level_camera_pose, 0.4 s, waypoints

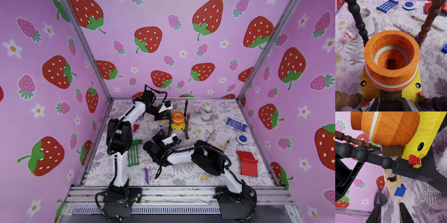R -38 762 464, 15 14 98, 36 92 -18, 22. L 0 713 550, 81 58 3, 3 0 -100, 25. Camera 882, -1 77 64, 100 1 0
R491691366515514598536592482022 L500678387581558503503500400025

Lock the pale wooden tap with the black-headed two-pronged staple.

R491691366515514598536592482023 L501680387581558503503500400000
